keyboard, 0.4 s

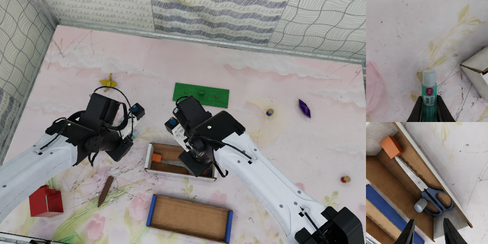R 42 684 149, -11 99 0, 70 8 70, 39. L -161 717 213, 23 94 25, 73 0 -69, 18. Camera 767, 1 94 35, 100 -1 0

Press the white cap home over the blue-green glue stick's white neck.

R> a6 f4 s2 k5 e28 l4 L> x5
